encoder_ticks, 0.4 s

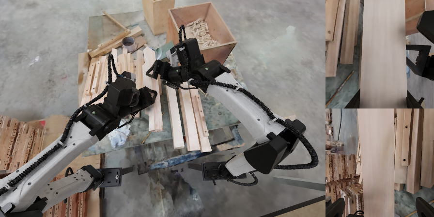R joints 31 102 95 -38 -25 48, 382 7 247, 33 69 -64, 2 -69 -73, 94. L joints -39 78 63 -23 4 -59, 308 37 229, 57 -55 -61, 6 -71 70, 48. Camera 57 12 735, 36 -4 -93, -5 -100 2
2399,3212,3127,1616,1763,2596,94,1609,2930,2766,1781,2099,1382,48

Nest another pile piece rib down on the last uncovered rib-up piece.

2417,3258,3140,1676,1802,2615,51,1611,2915,2774,1794,2101,1382,5
